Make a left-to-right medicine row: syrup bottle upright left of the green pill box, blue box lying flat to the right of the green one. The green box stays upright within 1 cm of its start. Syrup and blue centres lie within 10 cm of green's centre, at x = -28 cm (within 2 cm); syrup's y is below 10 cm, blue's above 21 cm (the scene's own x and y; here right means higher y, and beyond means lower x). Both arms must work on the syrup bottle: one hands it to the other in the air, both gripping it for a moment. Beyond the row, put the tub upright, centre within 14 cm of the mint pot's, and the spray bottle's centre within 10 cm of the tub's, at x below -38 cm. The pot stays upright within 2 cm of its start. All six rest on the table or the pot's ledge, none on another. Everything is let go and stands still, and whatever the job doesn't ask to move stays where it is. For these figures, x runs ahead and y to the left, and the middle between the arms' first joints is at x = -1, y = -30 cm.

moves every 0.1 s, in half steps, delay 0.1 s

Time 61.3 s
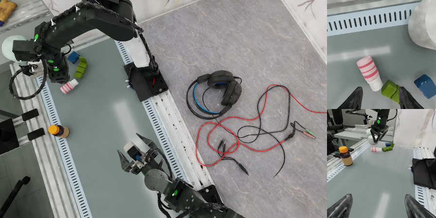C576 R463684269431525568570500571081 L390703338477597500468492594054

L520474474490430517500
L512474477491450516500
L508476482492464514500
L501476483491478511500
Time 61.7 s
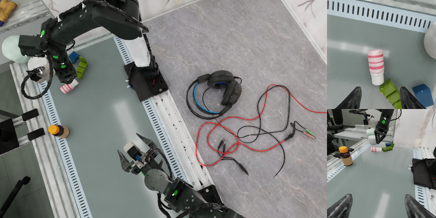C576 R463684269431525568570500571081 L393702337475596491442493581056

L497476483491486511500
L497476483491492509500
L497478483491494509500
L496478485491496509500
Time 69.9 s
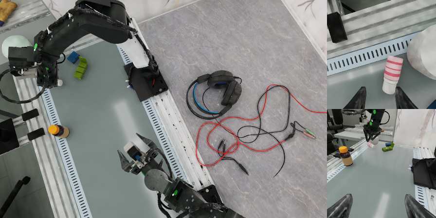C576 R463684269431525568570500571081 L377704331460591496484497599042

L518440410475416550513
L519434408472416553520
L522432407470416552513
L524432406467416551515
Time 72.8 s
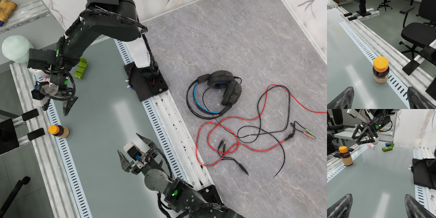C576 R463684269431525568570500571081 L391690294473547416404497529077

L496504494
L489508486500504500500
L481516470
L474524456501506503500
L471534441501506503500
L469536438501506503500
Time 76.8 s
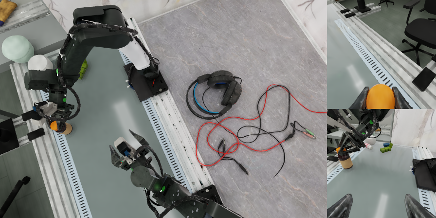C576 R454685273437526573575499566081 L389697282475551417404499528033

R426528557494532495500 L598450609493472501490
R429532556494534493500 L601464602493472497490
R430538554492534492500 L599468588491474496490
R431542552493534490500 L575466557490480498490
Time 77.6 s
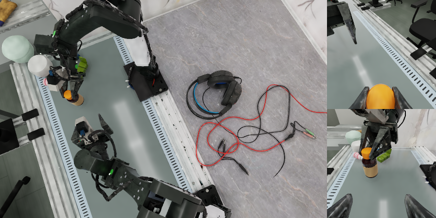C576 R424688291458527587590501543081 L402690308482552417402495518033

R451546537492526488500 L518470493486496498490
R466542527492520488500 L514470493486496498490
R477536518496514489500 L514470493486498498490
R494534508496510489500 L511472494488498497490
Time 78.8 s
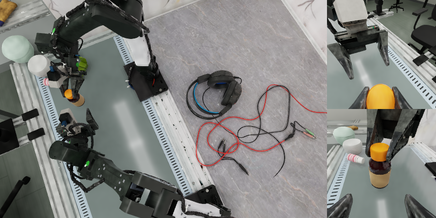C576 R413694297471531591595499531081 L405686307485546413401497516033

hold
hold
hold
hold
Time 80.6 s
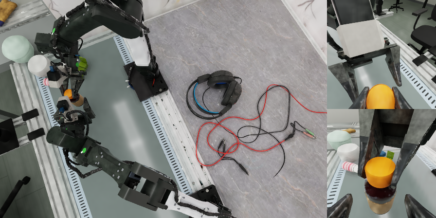C576 R408695309472529592596501529081 L404686307484546413401497516033

R497510523498494495500
R496508520498494495500
R495506515500494496500
R497504512500494496500
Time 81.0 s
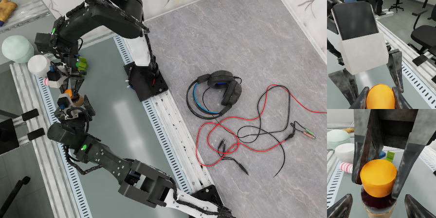C576 R408696312472529591596501529081 L404686307484546413401497516033

R498506505500494496500
R498504505500496496500
R498502505500496496500
R499502506500496496500
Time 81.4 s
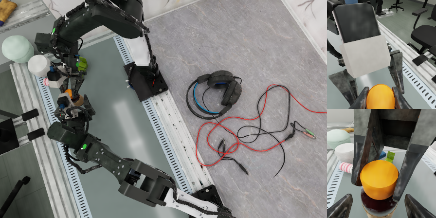C576 R408696312472530591596500529081 L404686307484547413401497516033

R500502504
R500502504
R501500503501498498460
R500500500500498500460
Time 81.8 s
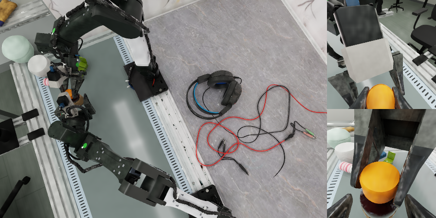C576 R408696313471530591595499530072 L404686307484547413401497516033

R498500499500500500471
R497500497499498502487
R497500497499498502487
R497500497500498500488
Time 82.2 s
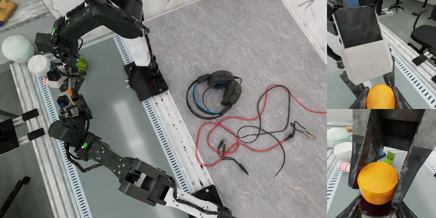C576 R408696313472530591595498530047 L404686307484547413401496516033

R497500497
R498500499
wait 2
L500500500500500500530
L500500500500500500530
L500500500500500500520
R504498500
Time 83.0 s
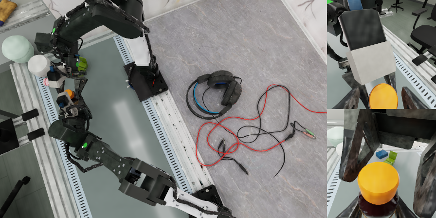C576 R407697313469531590595498533047 L404686307484547413401496516061

R505496502
R505494502
R505494502
R504494502
R504494502 L506500507501498498500
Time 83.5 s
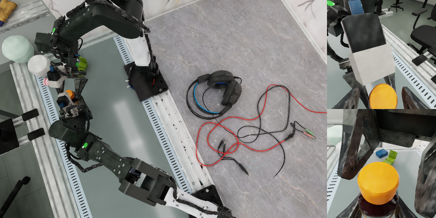C576 R407698313470531590595498533047 L404686307484547413401496516061

R504492502 L510496511
R502492501 L509488528502500495500
R501494503 L504480541504502495500
R499494502 L489472554511514494500
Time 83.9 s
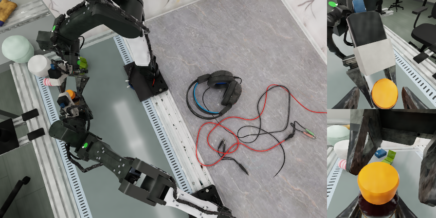C576 R408698313471531590595497531047 L405685310484547413402499517061

R497492501 L479476561516524488500
R492492503500494504490 L472480558525538483500
R490492509500488504490 L462474555531550479500
R486494516501476503490 L453470551534560478500
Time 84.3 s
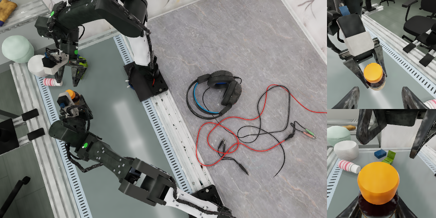C576 R408697313471531591595498532047 L402681319475554420405502531061

R486498527499466502490 L443472554537568477500
R488496541500454500490 L440476556537572475500
R485486548501444503490 L441476559539572476500
R484478552502438505490 L442472557540572478500
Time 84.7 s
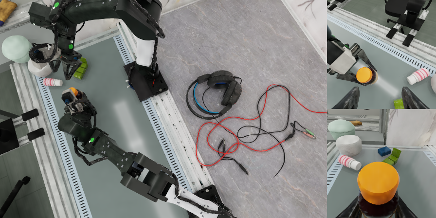C576 R408702318460534585590497543047 L398678327462570440419506558061

R480472550502434505490 L442468557541572481500
R477474542504438506490 L447468551538564484500
R473482532504442506490 L453470547532556486500
R467488520505454509490 L462480536524542491500
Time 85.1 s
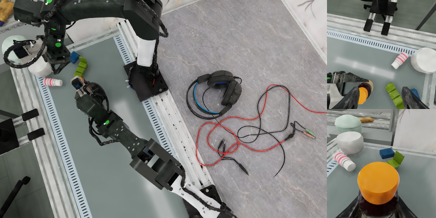C576 R412704329442536573578499562047 L392673334455583466440501580061

R468502512505462509490 L466490527518528495500
R470514498504474506490 L475498517512516497500
R471516491504480506490 L477496512508510501500
R475508491504486506490 L480494506507506503500
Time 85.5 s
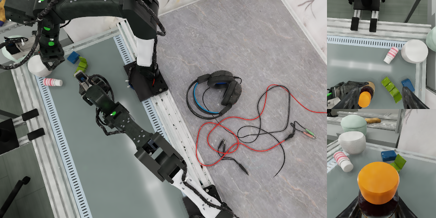C576 R412707334434536566571500571047 L390671338456587478452498588061

R477496497508488508490 L481492504506502505500
R479494497506490507490 L479492502506500505500
R479498497506490507490 L479490502506500507500
R482500496502490505490 L481492503504500506500
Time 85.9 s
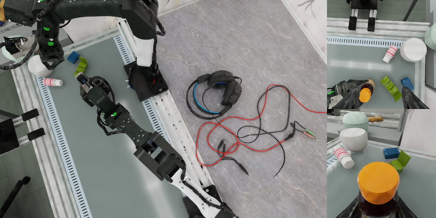C576 R411709333432534565569500572047 L390671338456587479453497588061

R483502495503490503490 L486494502504500506500
R485502495501492503490 L486494502
R485502495501492503490 L489494500
R485502495501492503490 L491496500
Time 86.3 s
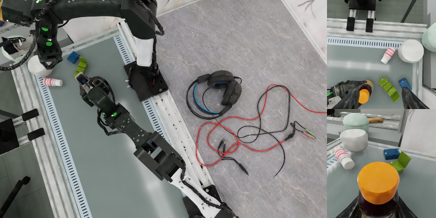C576 R411709334432533565569500572047 L389671339455587481453495588061

R485502495501492503490 L496498500
R485502494501492503490
R487502494499492502490
R492502494500494500490
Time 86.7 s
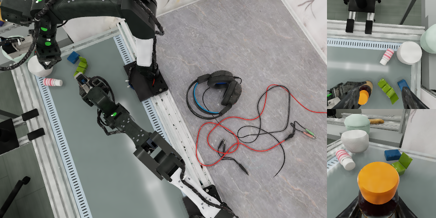C576 R410709334431532565568501573047 L388670339453587481453494588061

R494502495
R497502497
R499502497498498499531
R501502498498500499531
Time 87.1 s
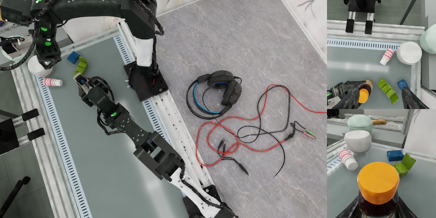C576 R409709333429532563567501575051 L388670339453586481454494588061

R500502500498500499521
R502504501
R502504501
R503506499
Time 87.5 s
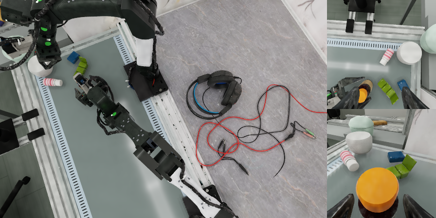C576 R408709333428531563566501575076 L388670339453586481454494588061

R503508499
R503508499
R509500495500502500500
R513490490
R531478474502502501500
R544454460505502504500
R557408445510502511500
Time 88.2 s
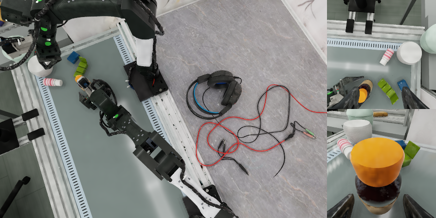C576 R412715330430536562567501574076 L388670339453586481454494588061

R565386428510498511500
R570374422517502516500
R572372421520504520500
R575386411520504520500
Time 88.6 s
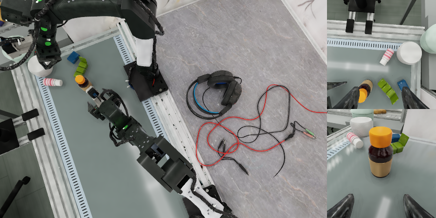C576 R424710317431538562567501574077 L388670339453586481454494588061

R577398405516504518500
R580404404516506518500
R582404405514508517500
R583406406514508517500
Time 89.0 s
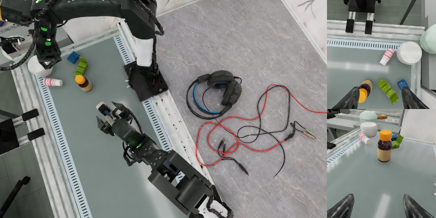C576 R437702300431536563567500574077 L388670339453586481454494588061

R585412407514508517500
R588420406512508516500
R590430406511510516500
R582438414507510514500
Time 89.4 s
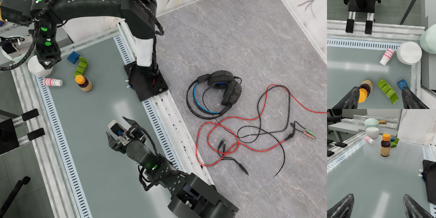C576 R450694284431532565568498574077 L388670339453586481453494588061

R573444423508508512500
R557454446506508511500
R544468460504506511500
R529484480501506507500
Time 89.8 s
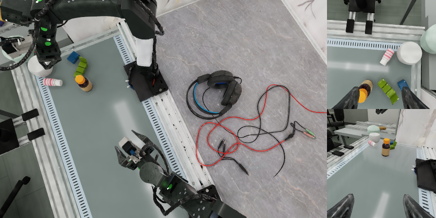C576 R459686271430527566568498573077 L388670339453586481453494588061

R520494489500504504500
R515494496500504504500
R515494496500504504500
R515494496500504504500
R515494496500504504500
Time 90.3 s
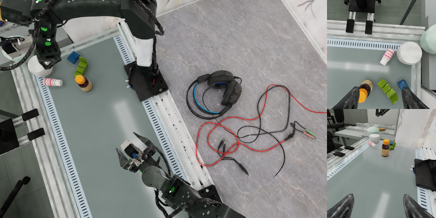C576 R461686270430526567569498573077 L388670339453586481453494588061

R512492497
R507490499
R503492499
R500496500
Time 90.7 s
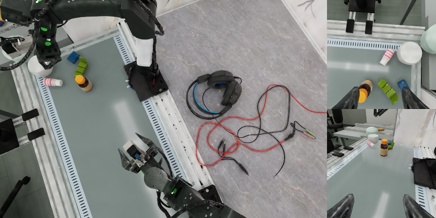C576 R463685270431526568570499572077 L388670339453586481453494588061

hold
hold
hold
hold
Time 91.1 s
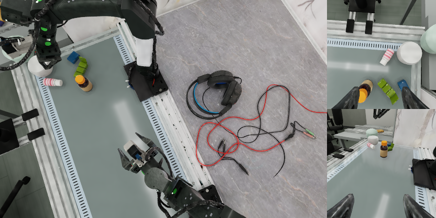C576 R463684270431524568570500571077 L388670339453586481453494588061

hold
hold
hold
hold
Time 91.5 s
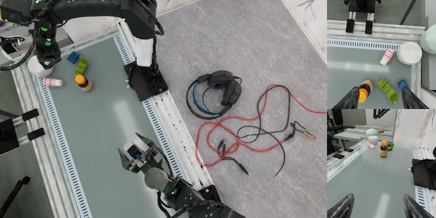C576 R463684270431524568570500571077 L388670339453586481453494588061

hold
hold
hold
hold
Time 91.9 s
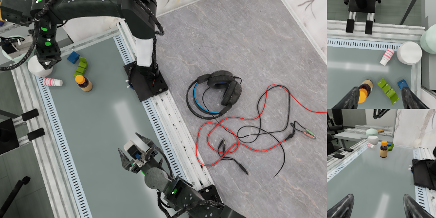C576 R463684270431524568570500571077 L388670339453586481453494588061

hold
hold
hold
hold
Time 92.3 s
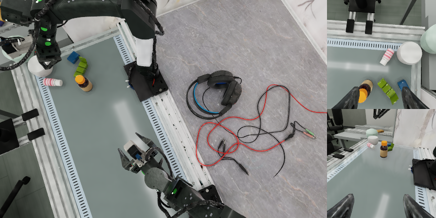C576 R463684270431524568570500571077 L388670339453586481453494588061

done
